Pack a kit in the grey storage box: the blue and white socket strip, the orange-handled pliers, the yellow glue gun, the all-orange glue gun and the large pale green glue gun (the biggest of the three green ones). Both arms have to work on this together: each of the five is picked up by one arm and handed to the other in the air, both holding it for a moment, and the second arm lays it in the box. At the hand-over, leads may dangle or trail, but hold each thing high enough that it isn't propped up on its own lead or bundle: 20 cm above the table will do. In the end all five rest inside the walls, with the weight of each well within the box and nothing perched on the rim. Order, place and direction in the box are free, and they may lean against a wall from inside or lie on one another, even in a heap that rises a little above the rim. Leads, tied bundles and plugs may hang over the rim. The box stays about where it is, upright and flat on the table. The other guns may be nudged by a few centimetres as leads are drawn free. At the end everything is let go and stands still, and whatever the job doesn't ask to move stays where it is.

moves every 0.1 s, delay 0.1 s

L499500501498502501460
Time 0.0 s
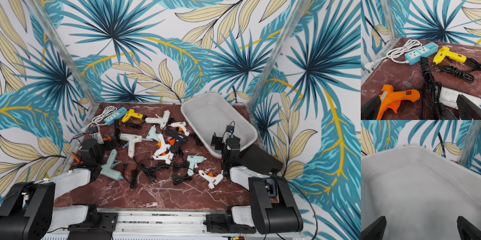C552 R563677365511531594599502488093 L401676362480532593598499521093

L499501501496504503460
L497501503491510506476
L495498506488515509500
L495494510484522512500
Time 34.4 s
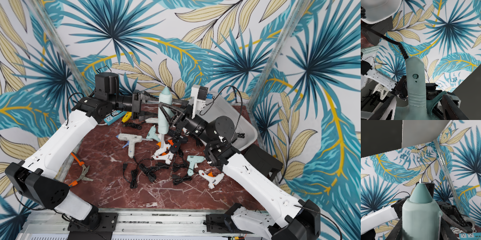C552 R490585335419461543529537588040 L482608349598518504514414549056

R548504542481523478490 L441540518522496516500
R549512548478524476490 L443547521524498520500
R549525550475524475490 L445552526525500523500
R549538554472523474490 L445559529525502526500
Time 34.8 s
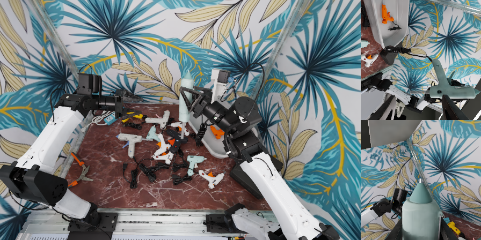C552 R508579347428480567555542572040 L462616358594528517523407529056

R544557553470521474490 L443562529524504528500
R541567549470519475490 L442560528524506530500
R532579540471516477490 L442558527524508531500
R526583534472514478490 L442557526523510532500
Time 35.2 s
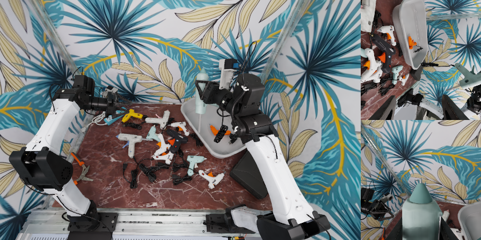C552 R522592365446515583579543544040 L444632370585545527545411506056

R524583530475513480490 L442557526522512532500
R524580529477512480490 L441557527520514532500
R528576528480512482490 L440557527519515533500
R530576528480512482490 L440557527518516533500
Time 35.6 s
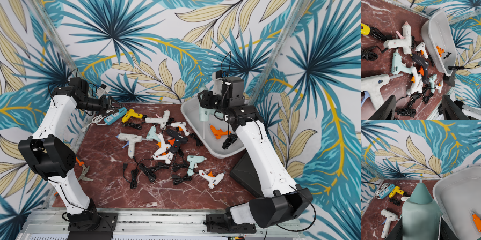C552 R528619376463547580591536521040 L426647381572560534568429482056

R534574532481511484490 L440556527517517533500
R537574535482510484490 L439556528516518533500
R541569539484509486490 L438556528516518533500
R543559541487508487490 L438556528515519533500
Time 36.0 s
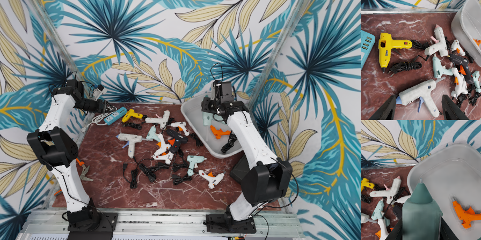C552 R538644387481567572597524503040 L407662393557572538581457460056

R543556542487507490490 L444551526513518531500
R543557542487506490490 L449545525512517528500
R543560539486505490490 L462535517508513522500
R543563536486505490490 L472527510505510517500
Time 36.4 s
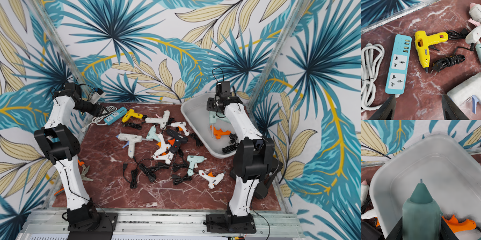C552 R551662403496576565599513492040 L391675402542580543582487444056

R540563529486505491490 L484518504502507511500
R536562523487504491490 L491513500500505507500
R527556512489503493490 L494511498498503504500
R519552504491501495490 L496512497497501502500
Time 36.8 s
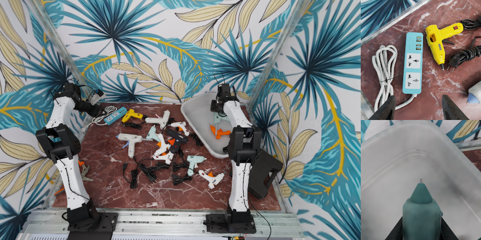C552 R563682415506582557599504484040 L387678405537581545578499438056

R511541498494500497490 L497513496496501501500
R507534498496500498490 L497515495496500500500
R506528496497500499490 L498514495496500500500
R506524495496500499490 L498510495497500500500
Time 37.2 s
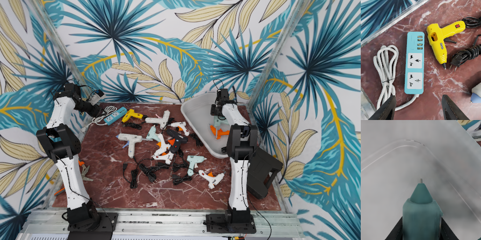C552 R565692416509583555599501483040 L386679405536582545578501437056

R505520494495500499490 L500507495497500500500
R505516493495500499490 L501506496
R505515493495500499490 L501504497
R505515492495499500490 L501503498
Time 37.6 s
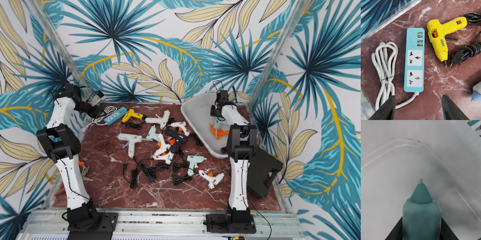C552 R566694417509582556599500483040 L385680404535583544578500437056

R505515491494499500490 L501502499
R505515491494499500490
R504513491494500500490
R503512492495500500490
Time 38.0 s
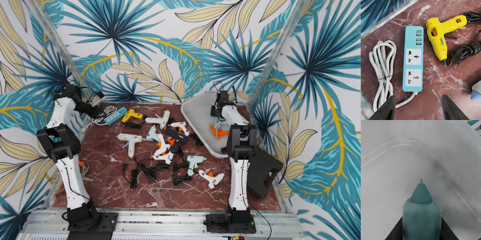C552 R566695417509583556599500483040 L385681404536583543578499437056

R501509493495500500490
R499505495497499500490
R499502497
R499498500
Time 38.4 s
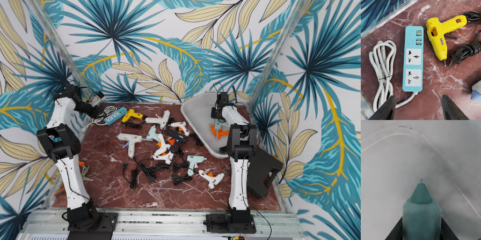C552 R567698415510585552599499483040 L385681404536583543578499437056

R499498501
R499498501
R499498501
R499498501
R499498501
R499498501
R500498501
R500498501
R500498501
R500498501501500500518 L498504502502500498513
R500498501501500500518 L496507504504501496513
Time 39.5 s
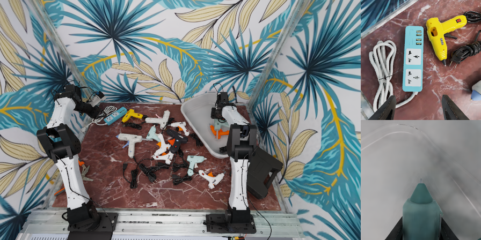C552 R567699414509585551599499484040 L385681404536583543578499437059

R500497501501500500517 L494517509508502493507
L492521515512503492500
R500494499 L495531520514503492500
R500489499 L499535524514504493500
